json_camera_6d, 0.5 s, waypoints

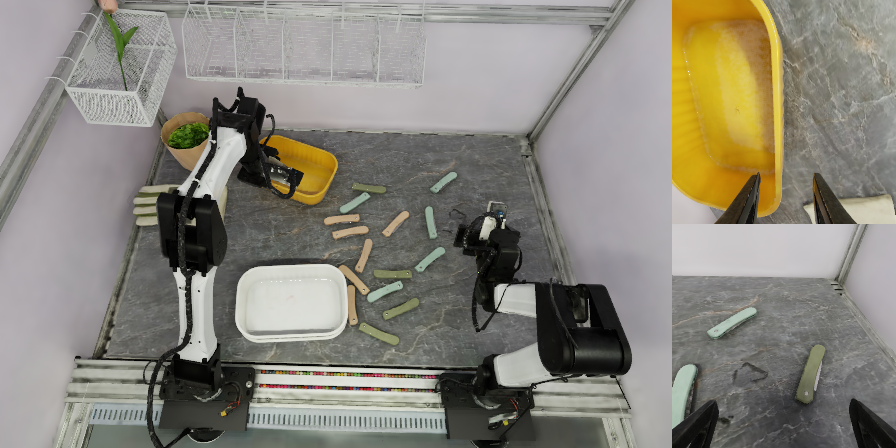R 371 3 972, 20 -60 77, 98 14 -15, 94. L -172 -115 995, 17 32 93, -38 89 -23, 38. Camera 936, 2 -48 -88
{"right": {"position": [0.371, 0.003, 0.972], "rotation": [0.017, -0.786, -0.618, 0.980, 0.135, -0.145], "gripper": 0.094}, "left": {"position": [-0.172, -0.115, 0.995], "rotation": [0.908, 0.319, -0.272, -0.384, 0.894, -0.233], "gripper": 0.038}}

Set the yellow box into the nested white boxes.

{"right": {"position": [0.371, 0.003, 0.972], "rotation": [0.017, -0.786, -0.618, 0.980, 0.136, -0.145], "gripper": 0.094}, "left": {"position": [-0.160, -0.106, 1.029], "rotation": [0.896, 0.314, -0.314, -0.394, 0.889, -0.234], "gripper": 0.038}}
